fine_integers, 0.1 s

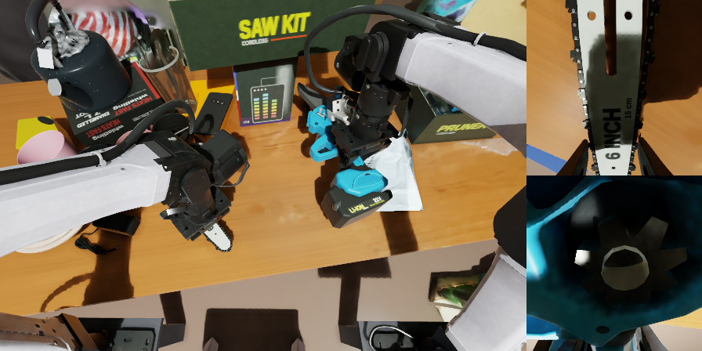R 348 -186 122, -7 -5 -100, 38 -93 1, 40. L 231 122 54, 4 6 -100, 69 -72 -2, 42. Camera 62 -3 556, 49 1 -87, 1 -100 -1
34811,-18619,12240,30507,5963,-1270,3978,23131,12184,5397,-28734,-11563,-1006,4205

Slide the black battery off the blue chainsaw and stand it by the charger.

34893,-18416,12329,30638,5886,-1199,0,23142,12174,5407,-28737,-11564,-1009,0
